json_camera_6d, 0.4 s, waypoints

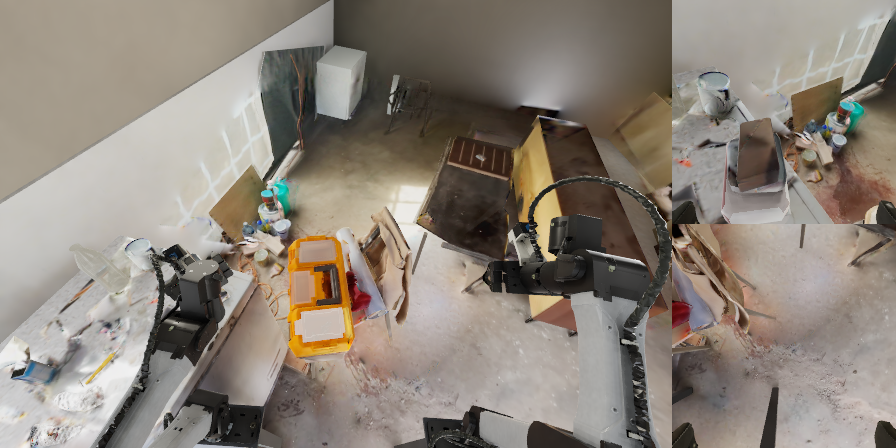R 392 125 623, 2 22 98, 100 4 -3, 93. L -349 106 681, -53 -39 75, 80 -52 30, 93. Camera 865, 1 -66 -75
{"right": {"position": [0.392, 0.125, 0.623], "rotation": [0.044, -0.975, 0.218, 0.999, 0.038, -0.032], "gripper": 0.093}, "left": {"position": [-0.349, 0.106, 0.681], "rotation": [-0.277, -0.758, -0.590, 0.800, -0.522, 0.295], "gripper": 0.093}}

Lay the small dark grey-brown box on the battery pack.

{"right": {"position": [0.391, 0.125, 0.623], "rotation": [0.043, -0.975, 0.219, 0.999, 0.037, -0.031], "gripper": 0.093}, "left": {"position": [-0.350, 0.110, 0.667], "rotation": [-0.295, -0.754, -0.587, 0.773, -0.549, 0.317], "gripper": 0.093}}
